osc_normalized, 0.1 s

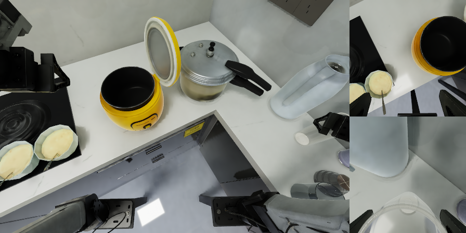R 241 -532 131, 56 -20 -80, -37 -93 -2, 91. L 275 279 320, 47 1 -88, 2 -100 -1, 92. Camera 61 1 562, 46 -2 -89, -2 -100 1

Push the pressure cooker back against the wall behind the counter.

[-0.001, -0.002, 0.018, -0.003, -0.001, -0.003, -0.99, 0.000, 0.000, 0.000, 0.000, 0.000, 0.000, -1.00]
